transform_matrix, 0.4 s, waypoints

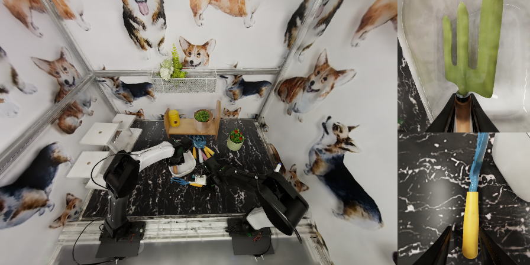R 195 -82 23, 2 47 -88, 100 -9 -2, 48. L 333 86 47, 19 22 -96, 24 -96 -17, 22. Camera -50 -55 790, 65 -2 -76, -3 -100 0
right matrix: 0.091 0.996 0.024 0.195 0.876 -0.092 0.473 -0.082 0.473 -0.022 -0.881 0.023; gripper: 0.048
left matrix: 0.952 0.239 0.192 0.333 0.195 -0.956 0.220 0.086 0.236 -0.172 -0.957 0.047; gripper: 0.022

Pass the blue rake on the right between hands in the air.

right matrix: 0.085 0.995 0.054 0.204 0.859 -0.100 0.502 -0.077 0.505 0.004 -0.863 0.014
left matrix: 0.946 0.246 0.210 0.337 0.203 -0.957 0.207 0.082 0.252 -0.153 -0.955 0.023; gripper: 0.000
